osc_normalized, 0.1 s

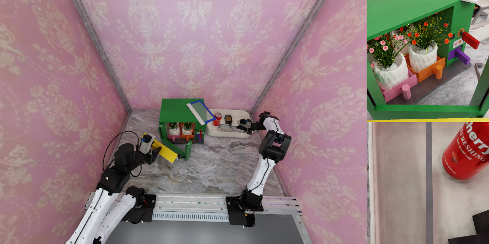R 483 -362 112, 36 71 -61, 93 -19 32, 4. L 217 191 290, 77 -52 -38, -56 -83 1, 50. Camera -100 40 889, 63 2 -78, 2 -100 0

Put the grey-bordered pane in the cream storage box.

[0.000, 0.000, 0.000, 0.002, 0.004, -0.003, 0.57, 0.000, 0.000, 0.000, 0.000, 0.000, 0.000, 0.18]
